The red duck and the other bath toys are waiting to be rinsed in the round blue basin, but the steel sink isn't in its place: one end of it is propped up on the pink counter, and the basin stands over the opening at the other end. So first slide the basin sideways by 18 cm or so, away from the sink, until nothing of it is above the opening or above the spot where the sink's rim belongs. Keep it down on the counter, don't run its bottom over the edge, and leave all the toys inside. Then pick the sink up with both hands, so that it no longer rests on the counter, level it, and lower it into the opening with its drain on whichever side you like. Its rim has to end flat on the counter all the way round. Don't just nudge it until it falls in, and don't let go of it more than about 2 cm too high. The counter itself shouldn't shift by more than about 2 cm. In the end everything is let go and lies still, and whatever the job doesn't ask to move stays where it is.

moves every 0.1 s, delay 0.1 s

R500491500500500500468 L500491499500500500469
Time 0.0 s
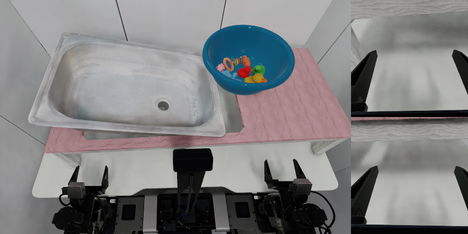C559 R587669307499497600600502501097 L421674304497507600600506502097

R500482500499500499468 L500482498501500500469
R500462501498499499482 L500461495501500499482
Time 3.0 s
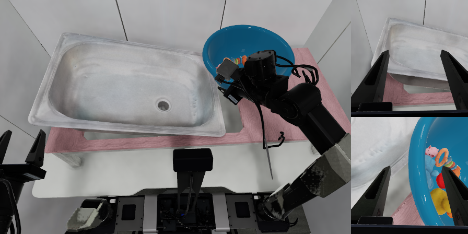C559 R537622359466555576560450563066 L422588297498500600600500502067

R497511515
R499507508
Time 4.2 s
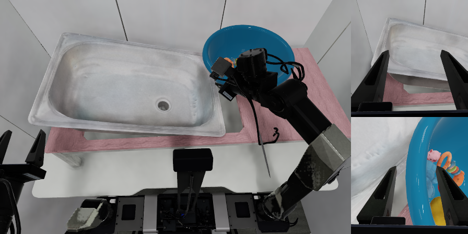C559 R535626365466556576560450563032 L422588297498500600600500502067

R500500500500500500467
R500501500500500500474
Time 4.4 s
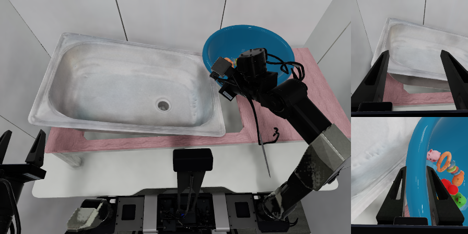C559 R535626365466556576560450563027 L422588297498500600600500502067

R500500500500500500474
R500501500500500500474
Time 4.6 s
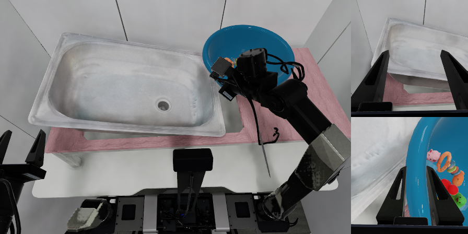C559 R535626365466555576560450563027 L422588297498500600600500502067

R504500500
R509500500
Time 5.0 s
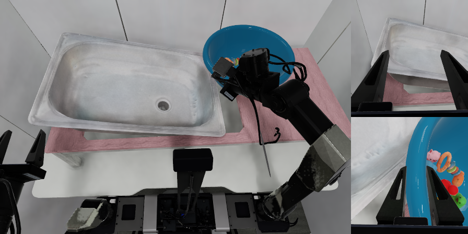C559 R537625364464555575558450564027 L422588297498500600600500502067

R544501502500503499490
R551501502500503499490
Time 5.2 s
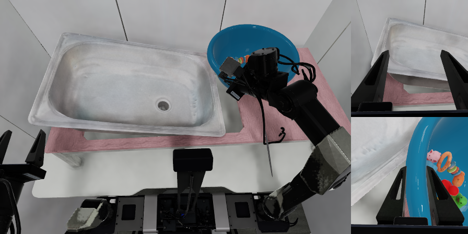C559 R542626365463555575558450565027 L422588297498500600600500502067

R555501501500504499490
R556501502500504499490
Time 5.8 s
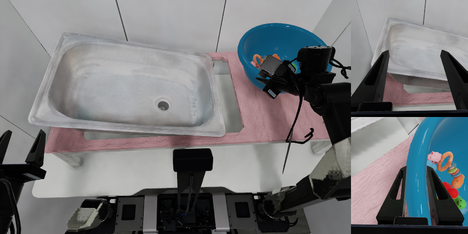C559 R571626366464555575558450564027 L422588297498500600600500502067

R531501502499503499490
R522501502500503499490
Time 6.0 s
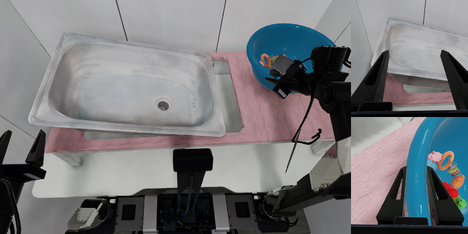C559 R576626366464555575558450564027 L422588297498500600600500502067

R512501502
R507501501
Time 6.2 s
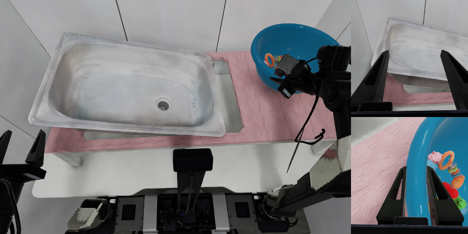C559 R579626366465555576559450564026 L422588297498500600600500502067

R504500501
R504500501
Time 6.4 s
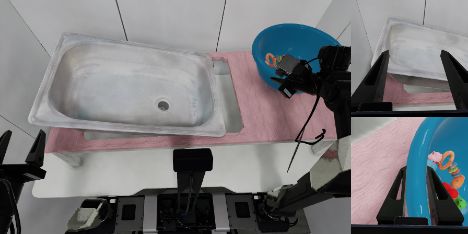C559 R579626366466555576559450563026 L422588297498500600600500502067

R503500501
R503501501
R503500501
R503500501
hold
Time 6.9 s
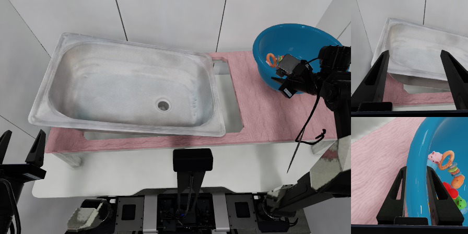C559 R580626366466555576559450563026 L422588297498500600600500502067

hold
hold
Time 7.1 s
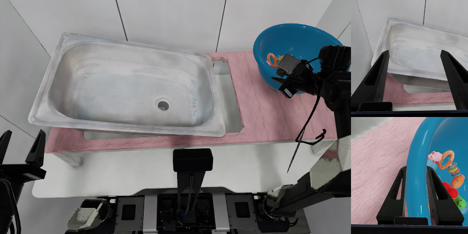C559 R580626366467556576559450563026 L422588297498500600600500502067

hold
R502496495500500500540 L499501508497498502500
R504492490500500500540 L498502515495497505500
R502485480499502503532 L494505534490495509500
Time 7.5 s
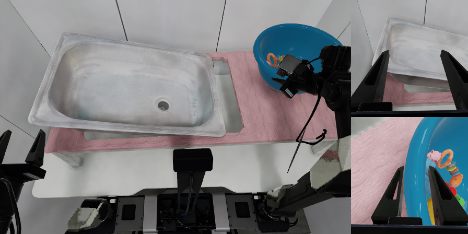C559 R582625366468556576559449562043 L421588298497502600600501503067

R499479474499503504512 L491509549485493512500
R484477479498508508500 L487515561480493514500
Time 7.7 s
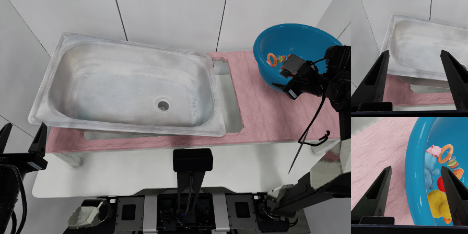C559 R583624362469557576561451562064 L420589303493508599599509506067

R471479486496514512500 L481520567478491515500
R454490494495514514500 L479526567477494514500
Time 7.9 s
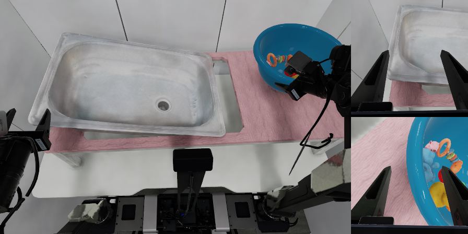C559 R581619359474557578571456555065 L416592314485520597597521511067

R446499499494515515500 L477530566477496513500
R440516503494514515500 L472533563479495511500
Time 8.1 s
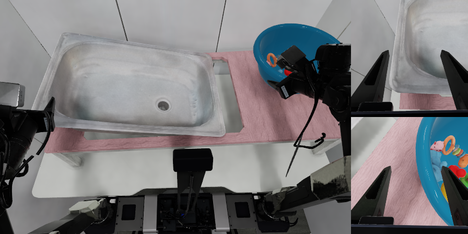C559 R572618358482558579585469542065 L411598329479535591593535509067

R439531506494513514500 L472535561481496509500
R439546505492513513500 L474534557486497505500
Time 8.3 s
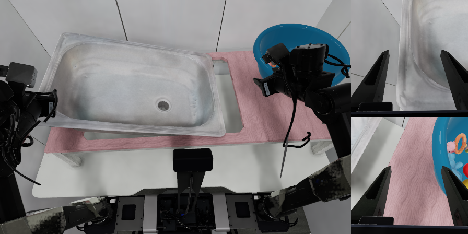C559 R564620360485558580591477533065 L407602337475542587591540507067

R439551505492513513500 L477531555491498502500
R441551505492512512500 L483523541496499501500
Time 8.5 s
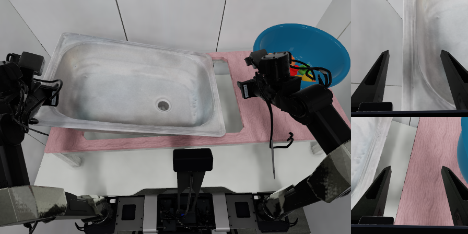C559 R554628362489560580597488522065 L402608347472548583590544505067

R445548505492512511500 L489517527
R459535503494508508500 L495508512
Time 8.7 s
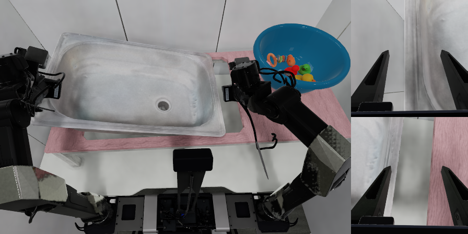C559 R544638363493563578599498511065 L399612355471550582590544504067

R471525501496503505500 L498503504
R485510498498502504500
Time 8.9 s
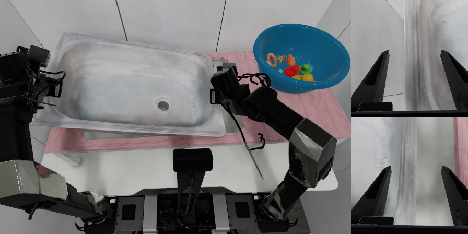C559 R537645365495566575600502505065 L398613356471550582590544504067

R492502496
R496500496
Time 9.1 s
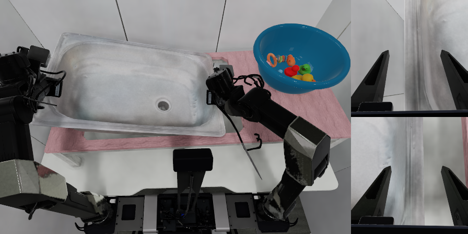C559 R535647365495566575600504503065 L398613356471550581590544504067

R497500496
R496501496
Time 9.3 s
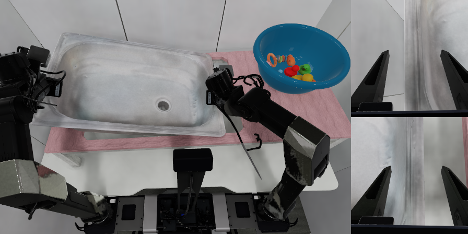C559 R535647365495566575600504503065 L398613357471550582590544504067

R497500497
R498500498
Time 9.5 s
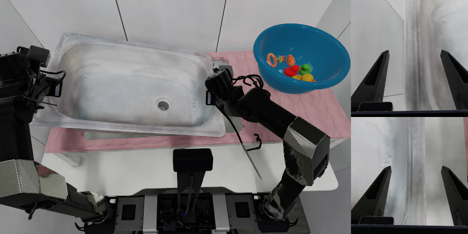C559 R534647364494566575600504504065 L398613357471550582590544504067

hold
hold
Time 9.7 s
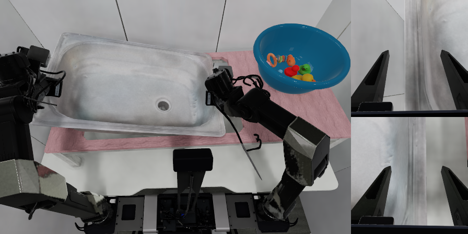C559 R534647364494566574600504504065 L398613357471550582590544504067

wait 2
R500507508 L497505509
R500514517500499500500 L494511518
R501518521 L493516522
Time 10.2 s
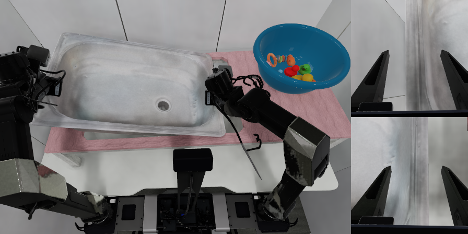C559 R533647365492566575600506505065 L397613358471549582589544505067

R502522521 L493518523
R501516516 L495513517
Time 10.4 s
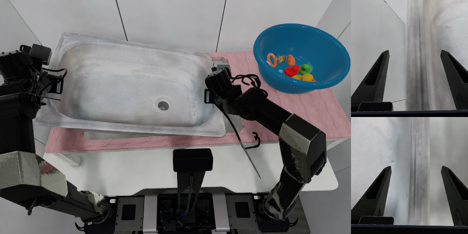C559 R533650369492566575600506506065 L396616362471549582589544505067

R502511512 L496510512
R501506507 L498506506
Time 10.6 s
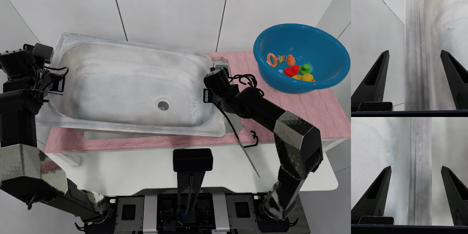C559 R533653372492566575600505505065 L395618365471550582590544505067

R502503504 L499503503
R502501503
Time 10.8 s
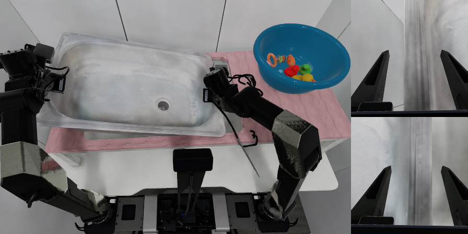C559 R533654372492566575600505505065 L395619366471550582590544505067

R502500502
R501501502
R501501502
R501500502
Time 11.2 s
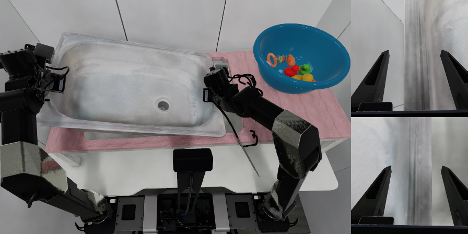C559 R533654373492566575600506505065 L395619366471550582590544505067

hold
hold
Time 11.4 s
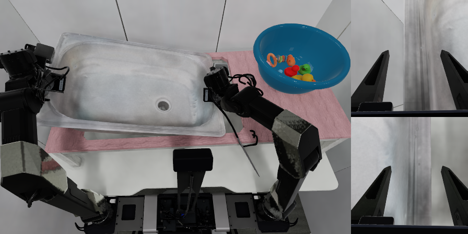C559 R533654373493566575600505505065 L394619366471550582590544504067

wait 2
R500500500500500499460 L500500500500500500460
R500500500500500499460 L500500500500500500460
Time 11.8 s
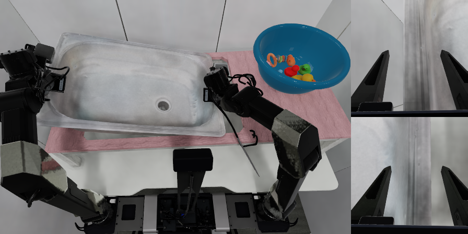C559 R533654373493566575600505505058 L394619367471550582590544504060

R500501500500500500460 L500500500500500500460
R499500499500499501468 L500499500500500500466
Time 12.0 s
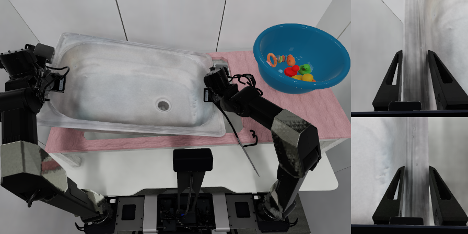C559 R534654373494566575600504504031 L394619367471550582590544504033

R498499499500499501469 L500500500500500500469
R498499500500500500469 L500500500500500500469
